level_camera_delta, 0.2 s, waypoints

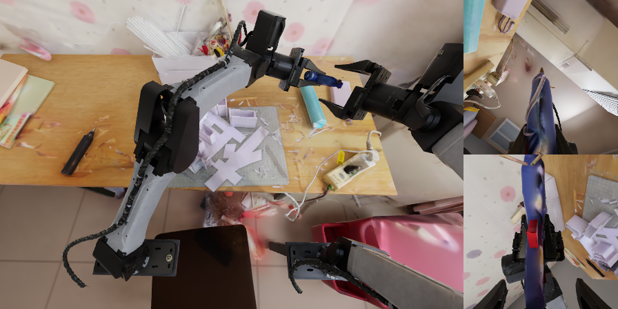R 229 326 319, -57 37 73, -26 76 -59, 72. L 228 370 384, 97 22 -14, 26 -77 58, 25. Camera 1291, -1 92 40, 100 1 0

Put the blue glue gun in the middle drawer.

R499500511502503498501 L500500500500500500475
